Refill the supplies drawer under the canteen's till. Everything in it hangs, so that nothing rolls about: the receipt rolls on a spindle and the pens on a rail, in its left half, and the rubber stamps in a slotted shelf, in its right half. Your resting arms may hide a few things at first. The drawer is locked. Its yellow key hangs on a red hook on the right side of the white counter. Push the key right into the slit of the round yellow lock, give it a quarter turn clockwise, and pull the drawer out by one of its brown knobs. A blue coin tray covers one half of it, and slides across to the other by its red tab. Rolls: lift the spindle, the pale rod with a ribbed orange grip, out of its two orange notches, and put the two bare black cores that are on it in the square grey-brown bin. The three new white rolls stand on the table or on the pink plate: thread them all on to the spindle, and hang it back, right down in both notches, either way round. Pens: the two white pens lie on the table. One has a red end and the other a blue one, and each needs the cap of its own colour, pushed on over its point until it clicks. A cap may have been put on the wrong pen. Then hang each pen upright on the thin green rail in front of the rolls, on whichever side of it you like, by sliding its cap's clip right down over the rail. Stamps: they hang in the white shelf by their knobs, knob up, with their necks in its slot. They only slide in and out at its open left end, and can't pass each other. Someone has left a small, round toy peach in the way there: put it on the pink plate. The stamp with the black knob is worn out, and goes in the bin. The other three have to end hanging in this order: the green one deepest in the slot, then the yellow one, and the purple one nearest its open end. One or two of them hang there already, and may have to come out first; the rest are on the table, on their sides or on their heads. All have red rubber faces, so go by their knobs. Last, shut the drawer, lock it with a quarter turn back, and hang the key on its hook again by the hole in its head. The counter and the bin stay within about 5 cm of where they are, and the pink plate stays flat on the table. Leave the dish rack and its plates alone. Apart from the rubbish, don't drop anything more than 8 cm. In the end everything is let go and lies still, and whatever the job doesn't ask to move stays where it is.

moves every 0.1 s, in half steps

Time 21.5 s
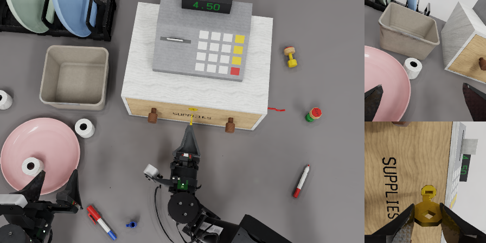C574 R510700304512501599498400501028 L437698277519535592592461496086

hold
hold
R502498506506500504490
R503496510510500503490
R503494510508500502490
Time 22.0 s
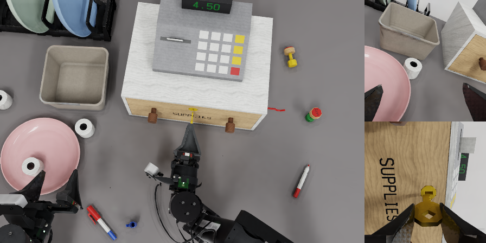C574 R510700305512498599500400498028 L437698277519535592592461496086

R500492508
R500496508
R501500510
R503502512
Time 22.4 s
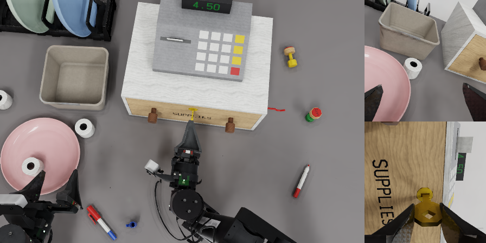C574 R510699307512496599500400496028 L437698277519535592592461496086

R500502508
R500500504
hold
hold
R500500508
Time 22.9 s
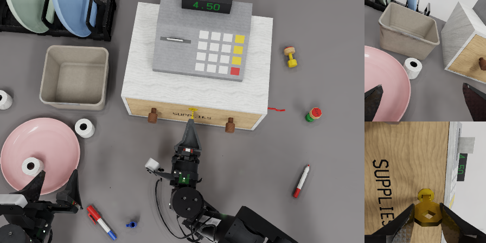C574 R511699308512497599500400497028 L437698277519535592592461496086

R501500514
R501500516
R501500516
R501500516
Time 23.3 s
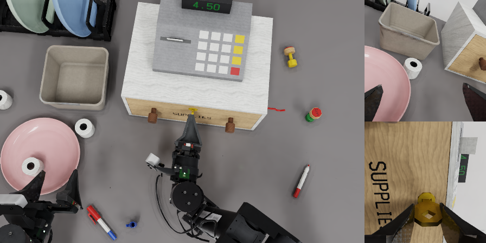C574 R511699311512497599500400497028 L437698277519535592592461496086

R503500516
R501500510
hold
hold
R498500502504498538490
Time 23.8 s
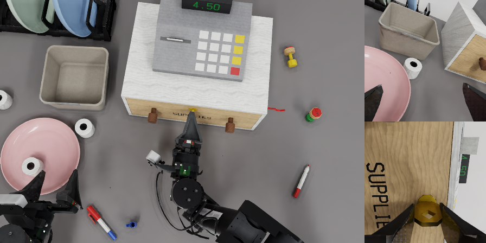C574 R511699312512497599503400496028 L437698277519535592592461496086

R498500502510496576490
R498500502511494598490
R498498502513494605490
R498500500513492605490
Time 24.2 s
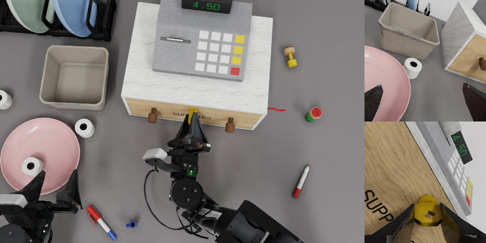C574 R511699312512497599557418490028 L437698277519535592592461496086

R498498500514492607490
R496498502514492607490
R496498502512492608490
R496496500511492606490
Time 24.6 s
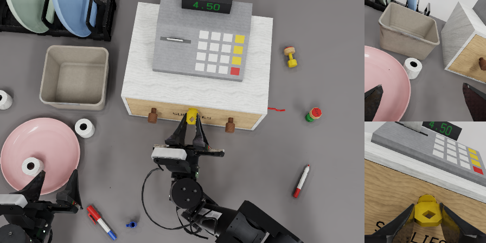C574 R511700312512497599595472487028 L437698277519535592592461496086

R496496500511492606490
R496496500510494568490
R496496500504496530490
R498496502502498508490
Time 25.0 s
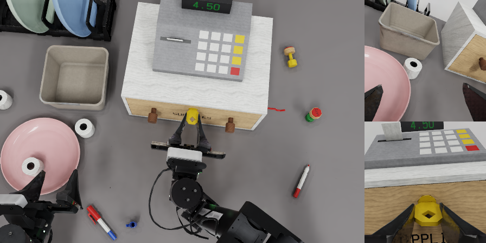C574 R511699312512497599599508488028 L437698277519535592592461496086

hold
R498496500
R496496500
R498496500
R498498500
hold
R496496500
R498498500
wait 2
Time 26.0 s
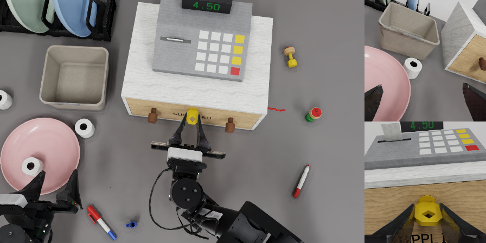C574 R511699312512497599599509488028 L437698277519535592592461496086

hold
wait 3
R498498502500498500523
R498498500500498500523
R500500500500500500519
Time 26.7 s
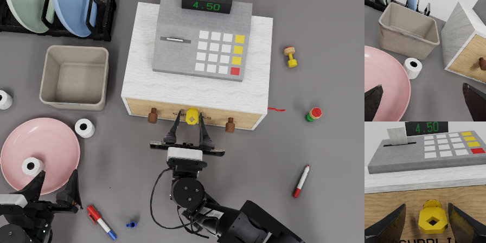C574 R510698313508495600599510492048 L437698277519535592592461496086

R510508497496508498500
R510508497496506498500
R506508498496504498500
R504506498
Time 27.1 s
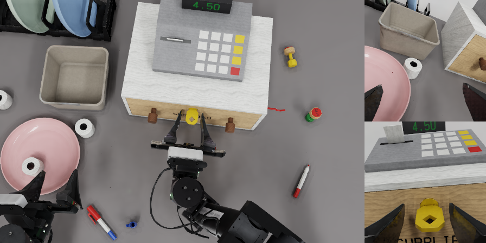C574 R511699312510496599599510490049 L437698277519535592592461496086

R500504468494502498500
R499504440492500498500
R494502428492500500500
R513506439478500501500
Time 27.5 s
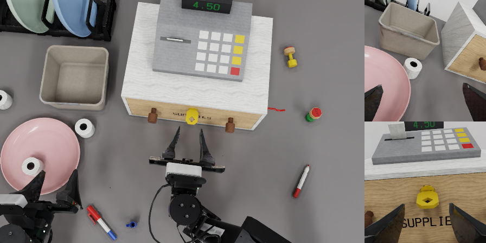C574 R510699302510502600599508490049 L437698277519535592592461496086

R531510446464500500500
R550516467458500498500
R559528481454500496500
R564530497452498496500
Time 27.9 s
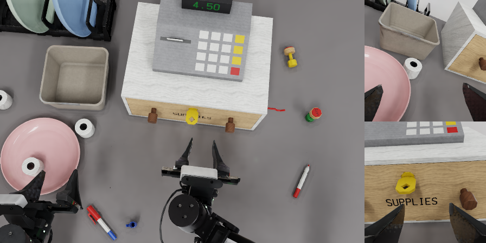C574 R519699296509526596599505489049 L437698277519535592592461496086

R566524507452498498500
R563520513454498498500
R557518513456496498500
R534514506470496500500
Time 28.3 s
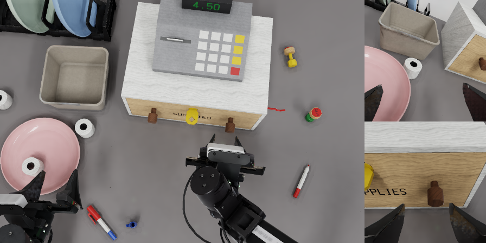C574 R531702299510551585599501488049 L437698277519535592592461496086

R515516515484498499500
R505518524494498500500
R506518530
R503512528498500502500
